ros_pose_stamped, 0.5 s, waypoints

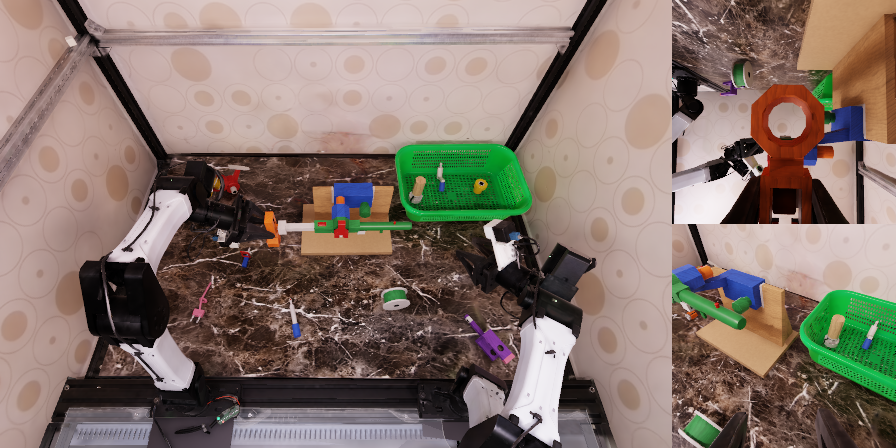R 273 -305 235, 77 53 -36, 56 -83 -2, 43. L 343 145 205, 2 -87 -50, 100 2 1, 30. Camera -89 -15 912, 53 0 -85, 0 -100 0
right_pose: {position: {x: 0.2726, y: -0.3046, z: 0.2345}, orientation: {x: -0.790, y: -0.236, z: -0.539, w: 0.173}}
right_gripper: {position: 0.0432}
left_pose: {position: {x: 0.3427, y: 0.1446, z: 0.2045}, orientation: {x: 0.606, y: 0.618, z: -0.349, w: 0.360}}
left_gripper: {position: 0.0298}

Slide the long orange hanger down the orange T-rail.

right_pose: {position: {x: 0.2721, y: -0.3042, z: 0.2348}, orientation: {x: -0.790, y: -0.237, z: -0.538, w: 0.173}}
right_gripper: {position: 0.0438}
left_pose: {position: {x: 0.3430, y: 0.1400, z: 0.2023}, orientation: {x: 0.604, y: 0.619, z: -0.348, w: 0.362}}
left_gripper: {position: 0.0000}
